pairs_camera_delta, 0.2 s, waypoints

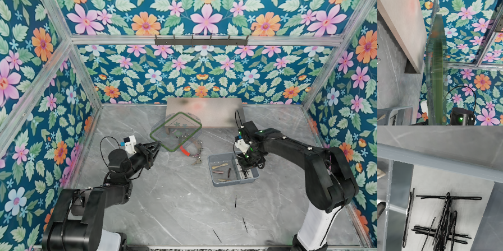R 243 176 933, -4 55 83, 94 -26 22, 1. L -117 74 845, 64 -53 56, 6 -69 -72, 11. Camera 886, 0 -63 -78

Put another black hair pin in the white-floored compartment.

R: position x=-3 y=-4 z=+11 rotation rx=+2.9 ry=-0.8 rz=+0.2 grip=-1 | L: position x=+0 y=+0 z=+0 rotation rx=+0.1 ry=+0.0 rz=-0.1 grip=-11
